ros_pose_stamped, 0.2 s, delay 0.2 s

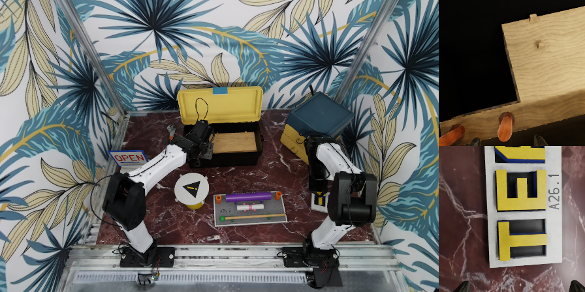R 246 -372 87, -21 -31 -93, -96 26 13, 73. L 393 97 154, 56 -11 -82, -19 -98 0, 37. Camera -146 11 974, 56 2 -83, 0 -100 -2
right_pose: {position: {x: 0.2463, y: -0.3723, z: 0.0874}, orientation: {x: 0.605, y: -0.773, z: 0.059, w: 0.182}}
right_gripper: {position: 0.0728}
left_pose: {position: {x: 0.3933, y: 0.0974, z: 0.1545}, orientation: {x: 0.951, y: -0.091, z: 0.295, w: 0.027}}
left_gripper: {position: 0.0372}

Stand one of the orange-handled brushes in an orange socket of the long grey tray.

right_pose: {position: {x: 0.2473, y: -0.3724, z: 0.0872}, orientation: {x: 0.605, y: -0.773, z: 0.060, w: 0.180}}
left_pose: {position: {x: 0.3999, y: 0.0953, z: 0.1382}, orientation: {x: 0.951, y: -0.091, z: 0.294, w: 0.029}}
left_gripper: {position: 0.0377}
